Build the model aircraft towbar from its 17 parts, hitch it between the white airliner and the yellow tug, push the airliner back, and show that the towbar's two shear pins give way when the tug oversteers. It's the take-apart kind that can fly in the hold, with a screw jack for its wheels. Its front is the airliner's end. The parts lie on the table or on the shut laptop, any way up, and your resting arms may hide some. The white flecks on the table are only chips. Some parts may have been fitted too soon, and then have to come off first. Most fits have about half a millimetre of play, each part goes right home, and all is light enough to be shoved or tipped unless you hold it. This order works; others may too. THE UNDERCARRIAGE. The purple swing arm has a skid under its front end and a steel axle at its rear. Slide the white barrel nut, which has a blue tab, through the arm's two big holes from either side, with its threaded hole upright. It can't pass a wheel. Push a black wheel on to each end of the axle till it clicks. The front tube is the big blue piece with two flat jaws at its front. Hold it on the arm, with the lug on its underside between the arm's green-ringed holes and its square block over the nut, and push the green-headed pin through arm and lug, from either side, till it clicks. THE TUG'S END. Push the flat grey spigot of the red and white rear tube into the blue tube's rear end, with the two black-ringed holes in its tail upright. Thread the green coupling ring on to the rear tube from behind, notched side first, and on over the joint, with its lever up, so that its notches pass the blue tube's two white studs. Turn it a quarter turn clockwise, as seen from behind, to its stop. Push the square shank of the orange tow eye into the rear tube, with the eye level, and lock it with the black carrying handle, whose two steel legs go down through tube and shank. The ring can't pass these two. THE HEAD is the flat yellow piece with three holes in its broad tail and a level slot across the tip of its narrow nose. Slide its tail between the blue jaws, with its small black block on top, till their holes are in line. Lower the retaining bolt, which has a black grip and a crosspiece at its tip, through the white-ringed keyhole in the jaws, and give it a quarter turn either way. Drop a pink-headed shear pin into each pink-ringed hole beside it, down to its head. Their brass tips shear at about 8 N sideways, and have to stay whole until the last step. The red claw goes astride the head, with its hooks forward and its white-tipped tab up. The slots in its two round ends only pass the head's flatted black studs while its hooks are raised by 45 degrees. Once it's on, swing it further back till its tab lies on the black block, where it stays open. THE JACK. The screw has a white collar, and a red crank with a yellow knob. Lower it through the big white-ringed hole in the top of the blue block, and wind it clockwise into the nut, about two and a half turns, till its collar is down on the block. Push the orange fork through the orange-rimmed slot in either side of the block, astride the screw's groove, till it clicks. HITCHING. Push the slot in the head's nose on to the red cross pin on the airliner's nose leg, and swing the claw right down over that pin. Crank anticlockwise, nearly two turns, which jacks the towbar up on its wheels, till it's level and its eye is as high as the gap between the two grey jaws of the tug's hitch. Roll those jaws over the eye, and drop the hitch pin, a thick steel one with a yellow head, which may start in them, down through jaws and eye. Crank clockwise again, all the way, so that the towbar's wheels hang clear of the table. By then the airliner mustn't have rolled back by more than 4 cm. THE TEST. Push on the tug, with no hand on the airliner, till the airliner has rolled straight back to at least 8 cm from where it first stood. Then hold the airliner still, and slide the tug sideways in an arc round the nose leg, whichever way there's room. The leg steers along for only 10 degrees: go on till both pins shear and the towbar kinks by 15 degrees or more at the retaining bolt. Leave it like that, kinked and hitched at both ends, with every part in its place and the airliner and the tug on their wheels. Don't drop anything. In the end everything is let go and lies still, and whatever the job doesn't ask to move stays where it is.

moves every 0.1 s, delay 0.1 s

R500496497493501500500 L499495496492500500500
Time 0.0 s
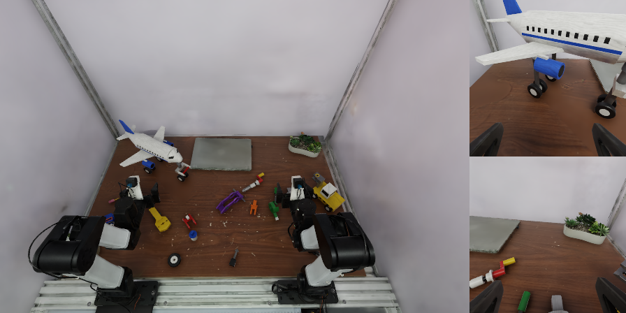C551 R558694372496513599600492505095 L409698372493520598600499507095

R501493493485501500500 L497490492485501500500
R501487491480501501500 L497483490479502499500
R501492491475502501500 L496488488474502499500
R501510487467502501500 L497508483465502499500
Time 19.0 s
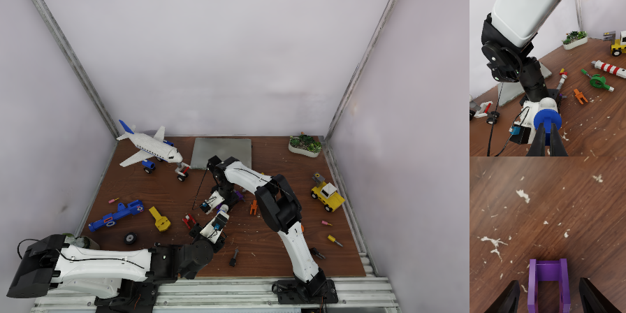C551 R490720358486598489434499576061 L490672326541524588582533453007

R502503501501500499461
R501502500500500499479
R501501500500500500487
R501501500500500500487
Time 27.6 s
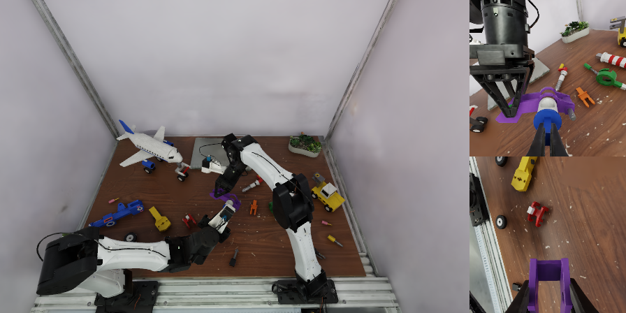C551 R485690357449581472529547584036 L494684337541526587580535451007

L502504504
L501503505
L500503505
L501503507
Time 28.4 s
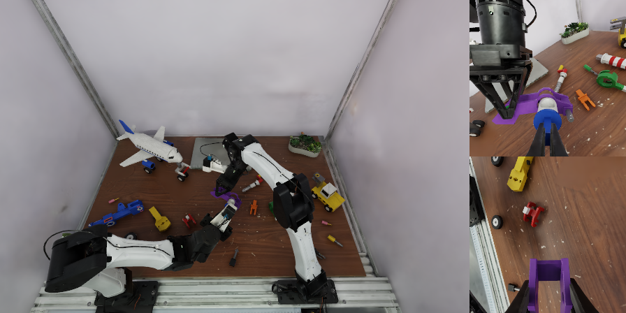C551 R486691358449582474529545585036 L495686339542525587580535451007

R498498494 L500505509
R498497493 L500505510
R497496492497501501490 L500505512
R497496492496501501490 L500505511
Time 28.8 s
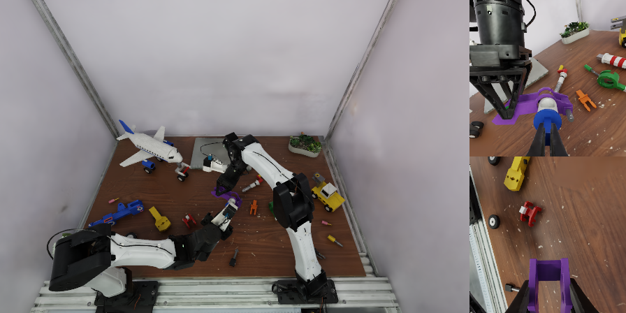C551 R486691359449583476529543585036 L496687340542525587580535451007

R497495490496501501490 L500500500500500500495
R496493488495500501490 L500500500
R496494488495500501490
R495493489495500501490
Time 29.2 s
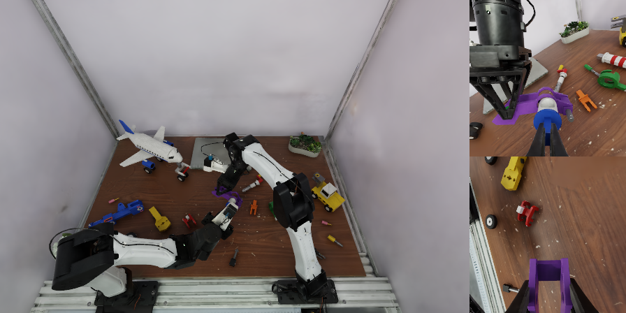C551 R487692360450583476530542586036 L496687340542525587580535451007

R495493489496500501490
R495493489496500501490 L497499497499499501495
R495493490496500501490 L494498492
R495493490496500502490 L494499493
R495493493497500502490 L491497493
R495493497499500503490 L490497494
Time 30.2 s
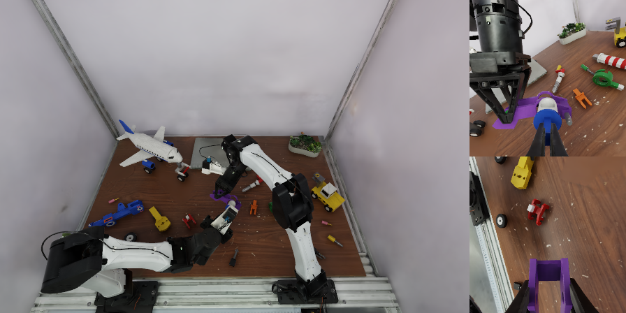C551 R485691355449581470529549582036 L496684336543525587579536450007

R503499508504500500490 L490499497
R504501509505500499490 L490502499
R505502509505500498490 L491503499
R505502509505500498490 L492502499
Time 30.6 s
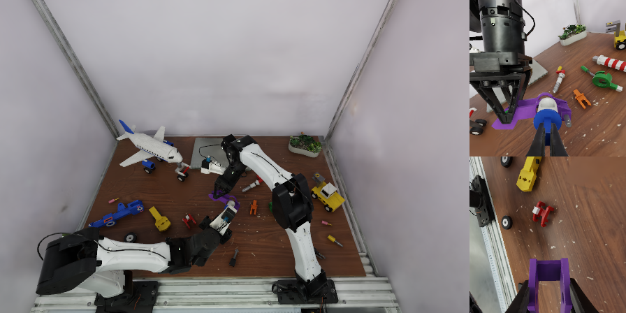C551 R484690355448579469529551581036 L495683335542525587580535451007

R505502509505500499490 L494503499
R505503508505500498490 L496502499
R504503507505500499490 L498501499
R503502505504500499490 L500500499
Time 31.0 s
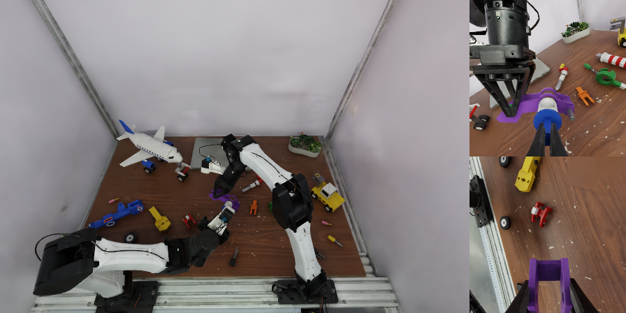C551 R484690356448580470529549582036 L493684335540526588581535452007

R502501503
R503501500
R502501499
R502500498
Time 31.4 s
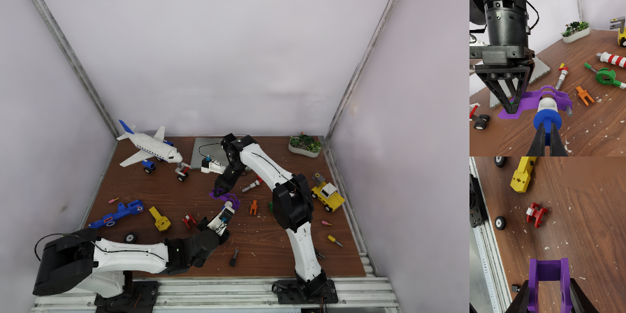C551 R485690357449581473529546584036 L493684335540526588581535452007

R500500499
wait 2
L501502503
L501503505501501500495
L501504505
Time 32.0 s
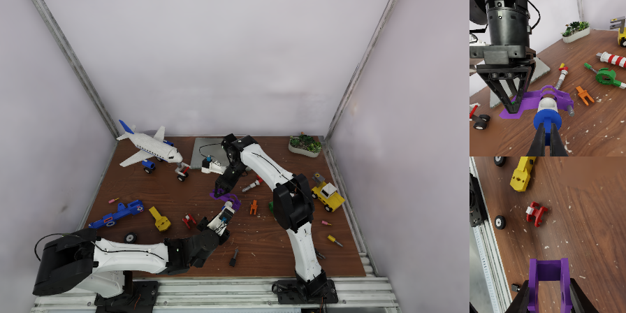C551 R485690357449581473529546584036 L493684335541526588581535453007

L503505506
L504506508
L504506507
L504507504
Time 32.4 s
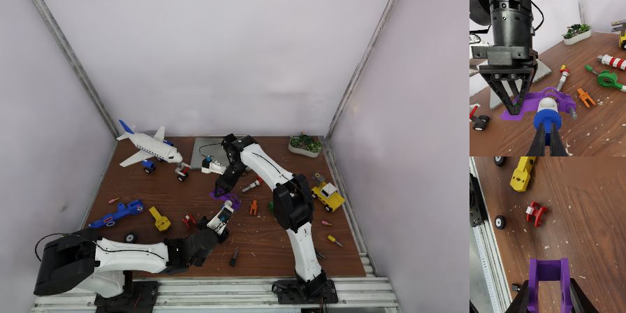C551 R485690357449581473529546584036 L493684336541524588582534453007

L504506502
L504506502
L504506502
L504507502
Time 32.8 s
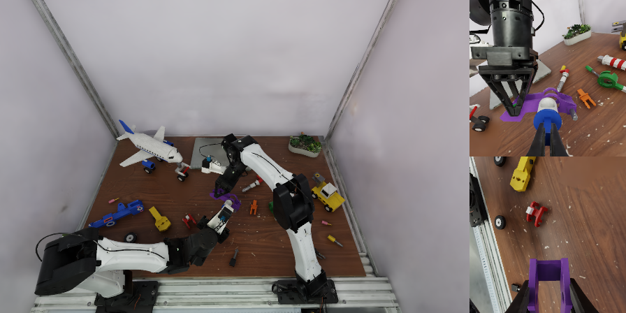C551 R485690357449581473529546584036 L493684336541524588582534453007

L503505502
L502502502
hold
hold
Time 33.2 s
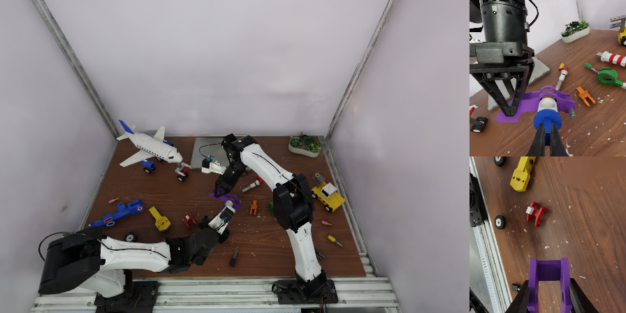C551 R485690357449581473529546584036 L493685337542525587580535452007

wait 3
L501500502
L501500503
L502500504
L502500503
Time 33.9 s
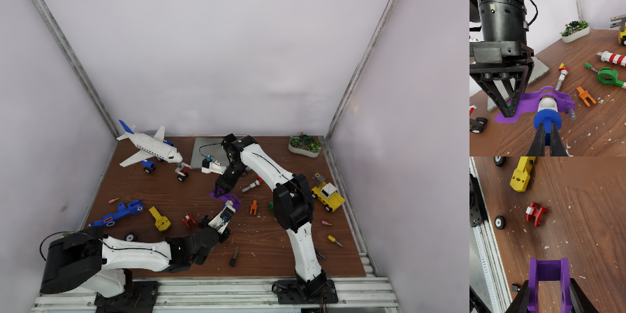C551 R485690357449581473529546584036 L494686337542525587580535452007

L503500504
L503501504
L504502506
L504502506
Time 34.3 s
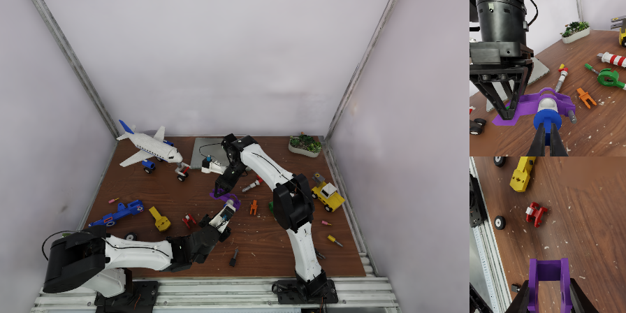C551 R485690357449581473529546584036 L494686339542525587580535452007

L504501505
L504501505
L504502506
L504502505
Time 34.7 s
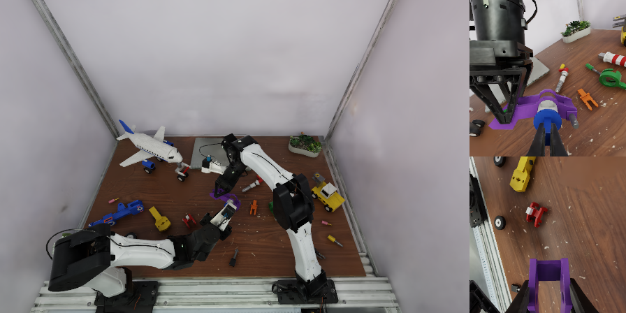C551 R485690357449581473529546584036 L495687341541525588580535452007

L504502506
L504502506
L503501505
L503502506
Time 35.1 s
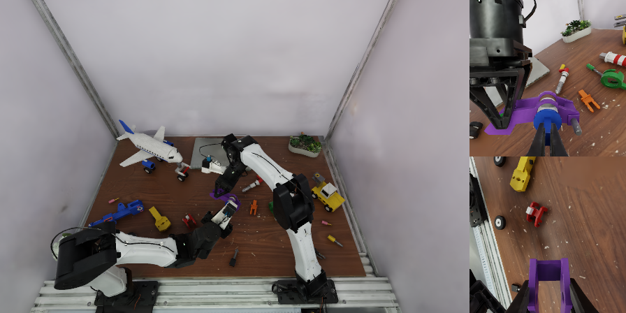C551 R485690357449581473529546584036 L496688342542525587580535452007

L504502507
L503502506
L503502506
L503503506
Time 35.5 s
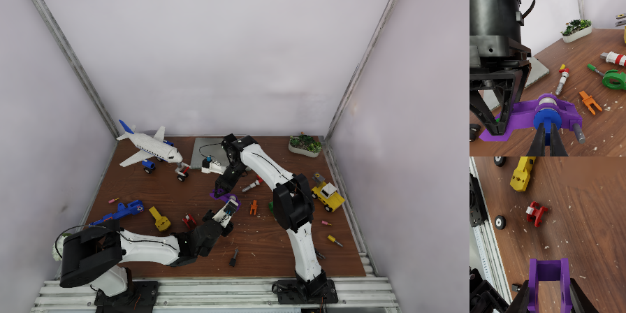C551 R485690357449581473529546584036 L496689344542525587580535452007

L503502506
L502501504
L501501502
hold
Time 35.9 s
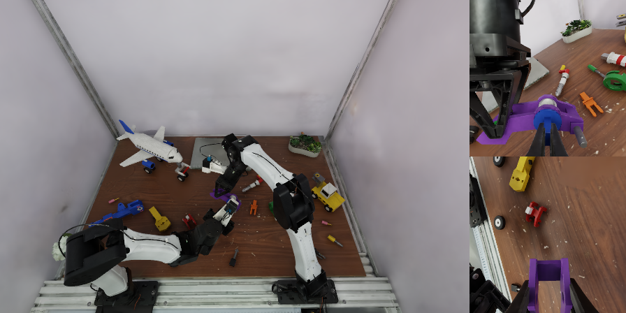C551 R485690357449582473530546584036 L497690345542525587580535452007

hold
hold
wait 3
L500501500500499500518
L500500500500499500518
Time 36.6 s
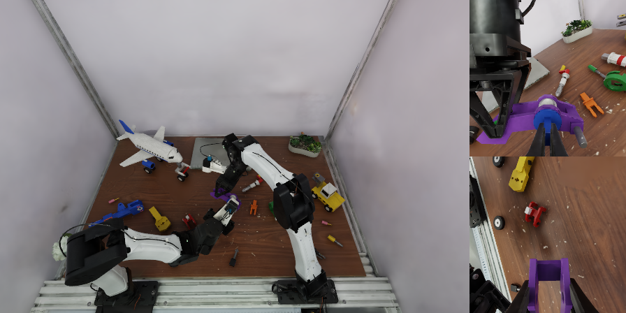C551 R486690357448581473530546584036 L497690345542525587580535452009

L500500500500500500514
hold
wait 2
L492501486498500501500
L485504473496499504500
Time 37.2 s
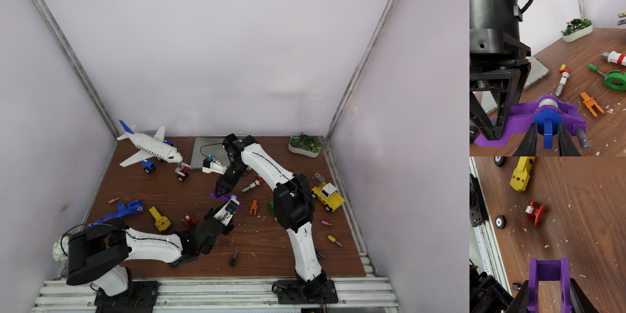C551 R486690357449581473530547583036 L497690346541525587580535452023

L483504474496499504500
L480511472490500503500
R501500502 L475523474483501504500
R501500502 L477524479484501504500
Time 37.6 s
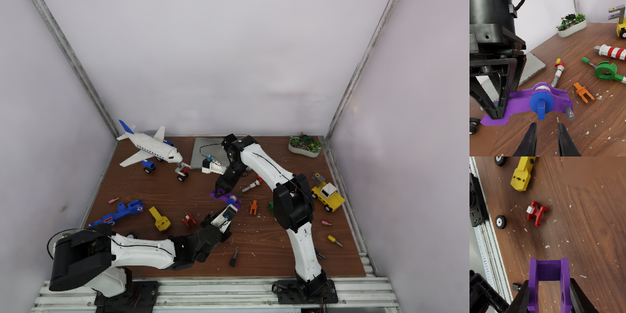C551 R485690356449581472529547583036 L494691338542531585578535449023

R501500502 L476528479481501504500
R501500502 L474532479477500504500
R501500502 L468535475474499504506
L464535473472497504506
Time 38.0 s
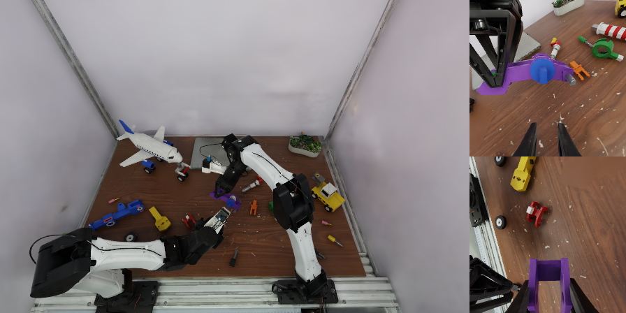C551 R485690357449581473529547583036 L488696333541546578577528443024

L460535471472495505512
L457536469472494506509
L455535467472492507514
L453533467472491507510
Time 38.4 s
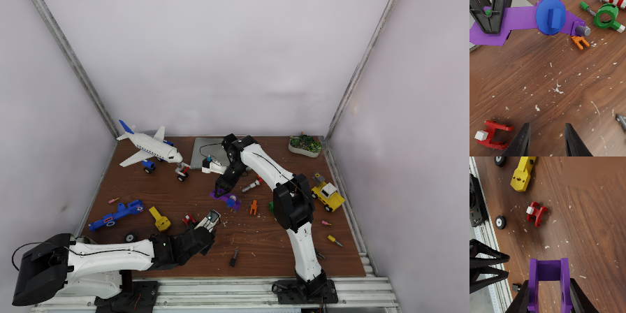C551 R485690357448581473529547583036 L477703326536567565579514441042

L463526474479492506505
L462523473480491506509
L459522471479490507509
L465518476483492506505
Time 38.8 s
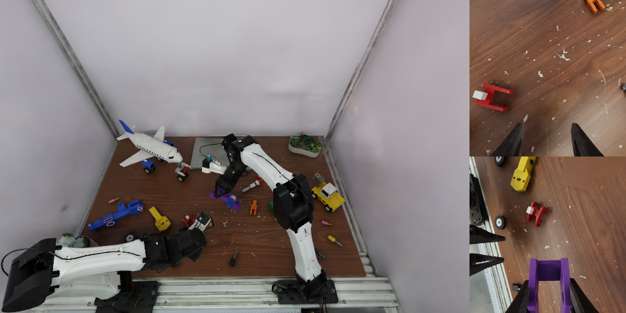C551 R485690357448581473529547583036 L469707320530578554583507445053

L461518474482491506510
L459518471481490507510
L463516474484491507505
L464514474485491507506
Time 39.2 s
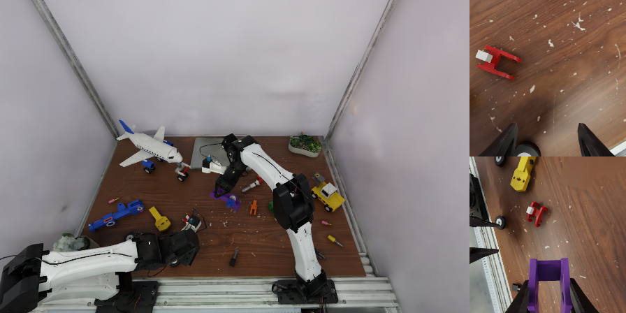C551 R485690357448581473529547583036 L460710313523588542588501452065

L466514476486491508506
L467512477487491507500
L469511479488492507500
L474510483490493506500
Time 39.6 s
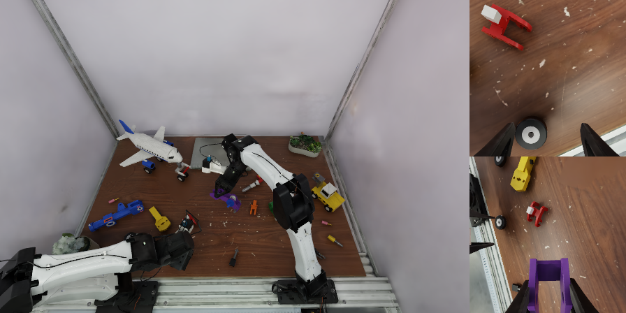C551 R485690357448581473529547583036 L453711308516593534591499458070

L477509484492494505500
L479508486493494505500
L480506486493494504500
L481506487494495504500
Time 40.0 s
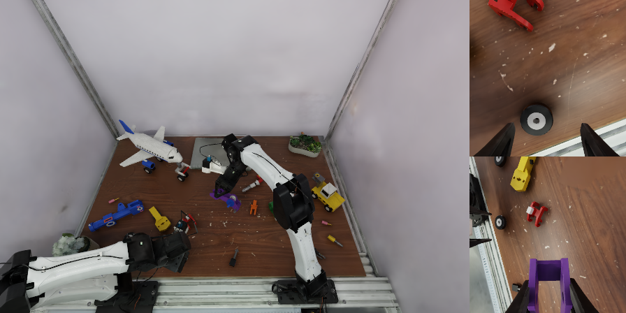C551 R485690357448581473529547583036 L450712306513594530592499462070

L481505487494495503500
L481505488494494503500
L483506490495495503500
L485507491496497504500
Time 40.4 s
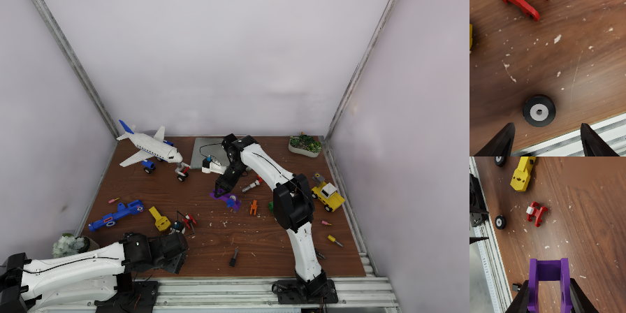C551 R485690357448581473529547583036 L448711304513595528594497466070

L487507492496498504500
L488507493497498504500
L489506494497498504500
L489506494498499503500
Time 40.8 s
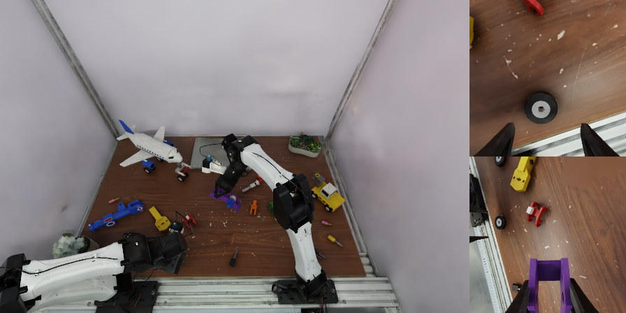C551 R485690357448581473529547583036 L447712303512596526594497467070

L491505495498499503500
L494503497
L498501498
hold
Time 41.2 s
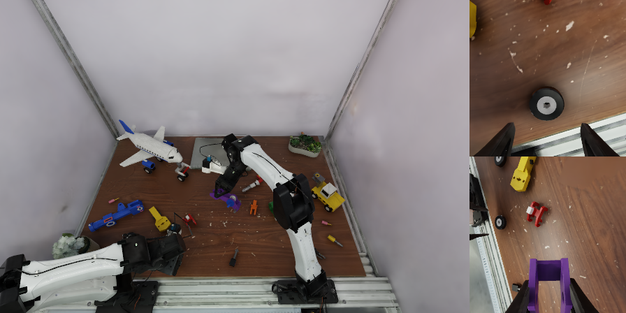C551 R485690357448581473529547583036 L445713302510596525595499468070

hold
hold
hold
L505508503501499498500
L508514506501497497500
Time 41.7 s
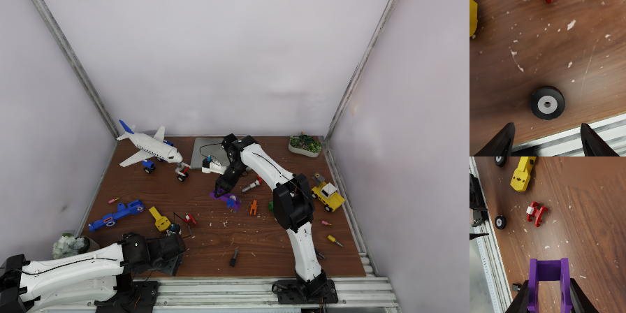C551 R485690357448581473529547583036 L445713302509597524595499469070

L509515507501497497500
L511512507501497496500
L510510508501497496500
L507511506501497497500
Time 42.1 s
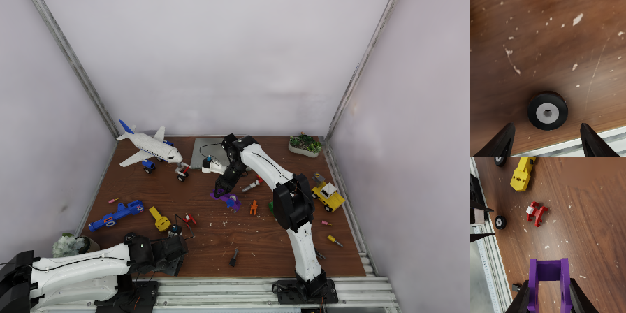C551 R485690357449581473529547583036 L445718302508597524596499470070

L506510505501498498500
L504508504
L503507504501499499500
L500507504
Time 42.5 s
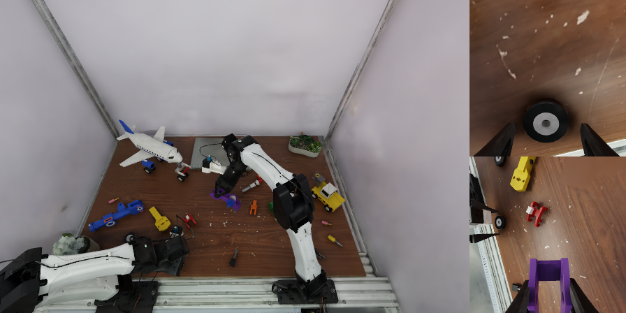C551 R485690357449581473529547583036 L446721303508597524596499472070

L500507504500499500500
L500504503
L502502503
L503501502
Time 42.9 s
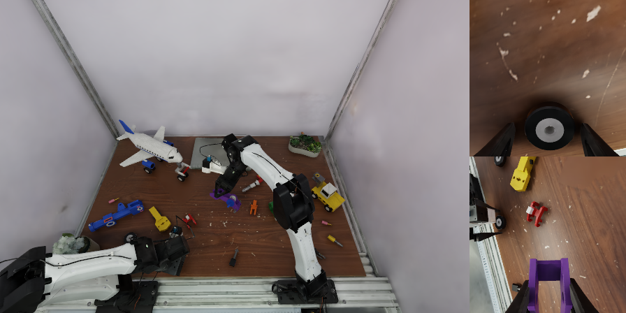C551 R485690357449581473529547583036 L445723303506597523596500473070

L502501502
L502501502
L501501502
L501500502500501500464
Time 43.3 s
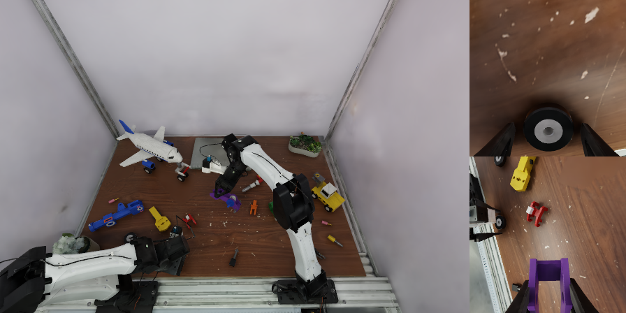C551 R485690357449581473529547583036 L445723303507597524596500473070

L501500501500501500464
L501500501500501500481
L501500500501501500488
L501500500500501500488
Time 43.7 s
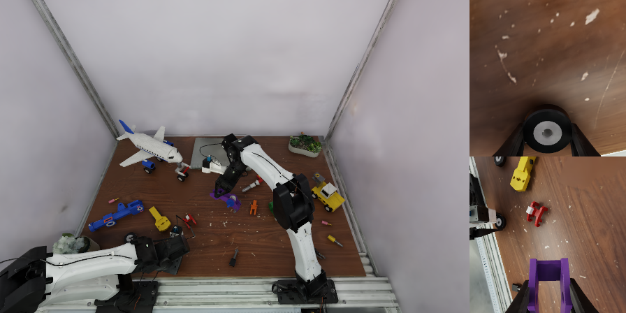C551 R485690357449581473529547583036 L445724304507597524596499473047

L501500500500500500488
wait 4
L500486502502500501490
L499472503503501502490
L509467511507502499490
L517469518512502496490
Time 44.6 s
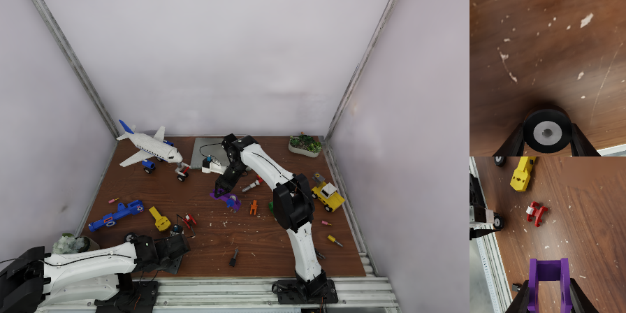C551 R485690357449581473529547583036 L446720304508597524596499473047

L520476522514502496490
L523478525516502495490
L531477530519503493490
L538476533522503491490
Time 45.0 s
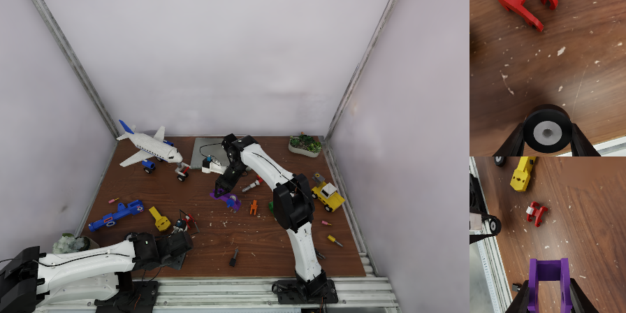C551 R485690357449581473529547583036 L451715309511594533595499470047

L538477532521503491490
L540474532522502490490
L543471533524501489490
L538472529521500490490
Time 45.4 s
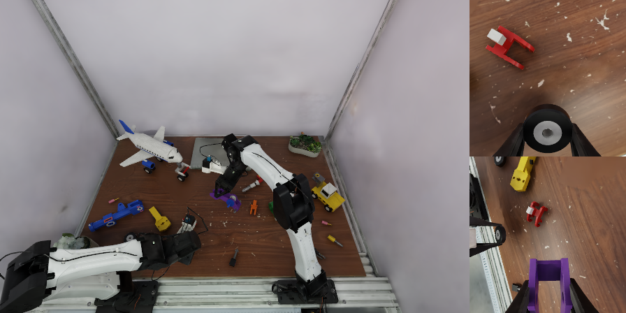C551 R485690357449581473529547583036 L461712315518586547594499465047

L540469529522499489490
L541466529524499488490
L536468525521499489490
L538465524522498488490
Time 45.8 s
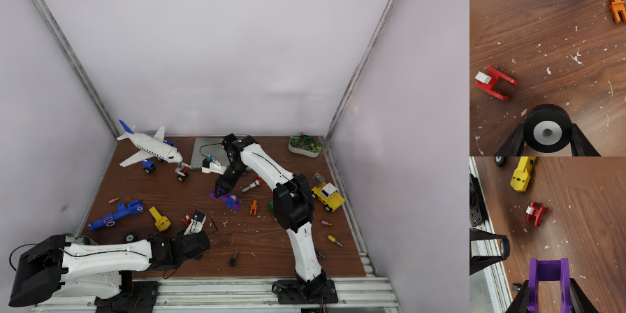C551 R485690357449581473529547583036 L471708321524576560593500463047

L540460525524497487490
L535464520520497488490
L535461519522495486490
L536457519523494484490
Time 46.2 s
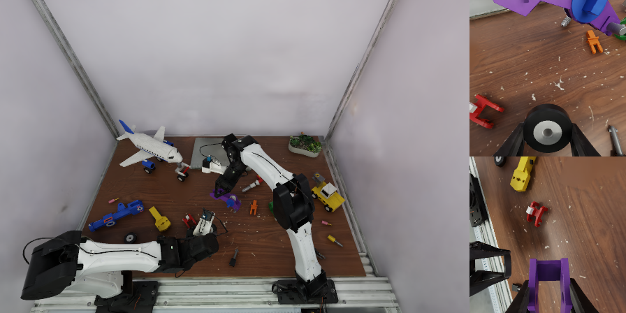C551 R485690357449581473529547583036 L481703326530562573593500463047

L540454517525492483490
L540451515526491481490
L537450510525490479490
L534451507524489478490
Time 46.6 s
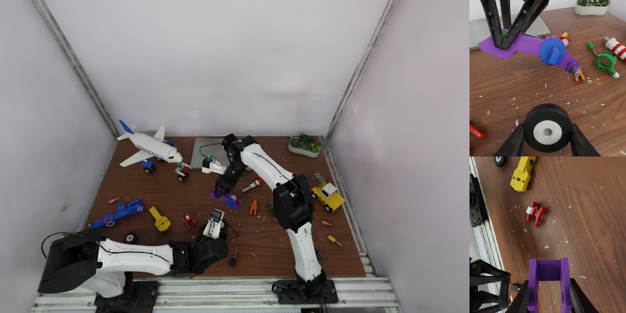C551 R485690357449581473529547583036 L491697329533545583593498465047

L525462509518490482490
L516472512512492486490
L508480513508493490490
L506485512506495493490
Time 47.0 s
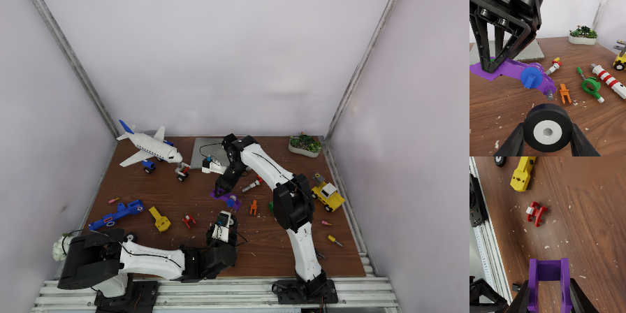C551 R485690357449581473529547583036 L498692330533529590594493468047

L506489513504495495490
L506490512504496495490
L506490512503496495490
L505490510503497495490
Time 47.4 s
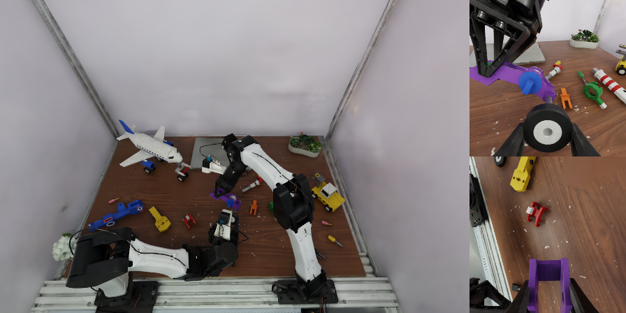C551 R485690357449581473529547583036 L500693332531527591595493470047

L504489508503497495490
L504488506503498495490
L504488505502498495490
L503489505502498496490
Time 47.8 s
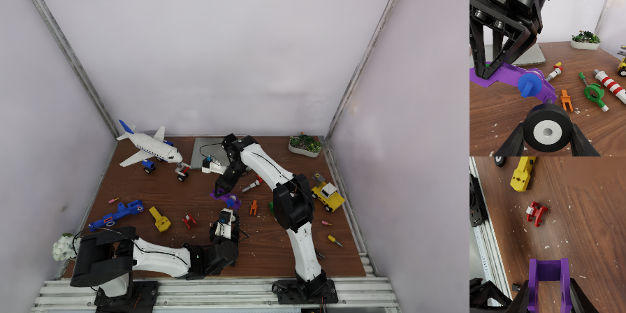C551 R485690357449581473529547583036 L500693333531525592595493470047

L503489504502498496490
L502491504502498496490
L501493502501498497490
L500497502
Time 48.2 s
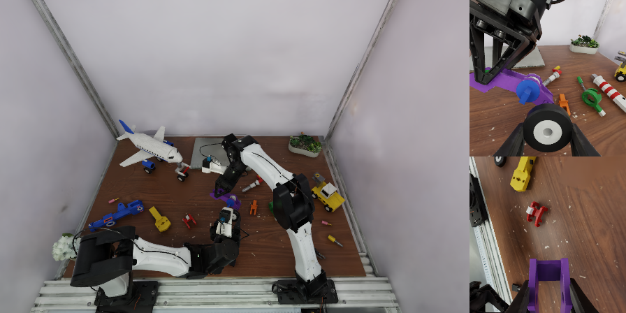C551 R485690357449581473529547583036 L501691334531524592595490471047

hold
hold
hold
hold
